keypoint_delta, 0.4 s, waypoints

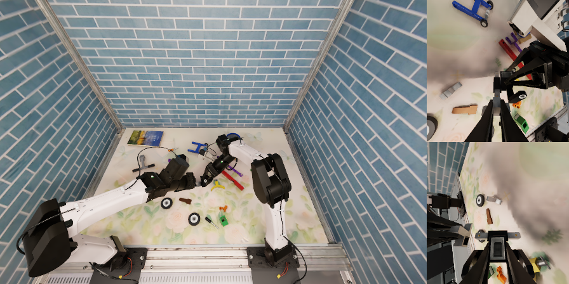R -32 713 369, -68 66 -32, 36 68 64, 25. L -86 673 331, 41 78 47, 90 -43 -7, 12. Camera 801, 1 77 64, 100 -1 0

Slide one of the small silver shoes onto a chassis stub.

R502499501508517517490484485 L500515505489510495509499494
